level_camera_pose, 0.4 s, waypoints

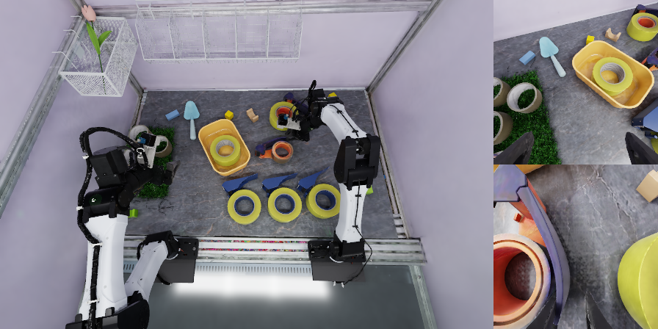R 154 803 453, -58 82 0, 4 3 100, 25. L -283 618 271, 27 65 71, 94 -1 -35, 91. Camera 851, -3 93 38, 100 3 0
R538701363442582500504503600025 L429654318527565571594499465091

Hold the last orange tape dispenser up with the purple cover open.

R537703365443582501503501600024 L429655318527566570594499465092
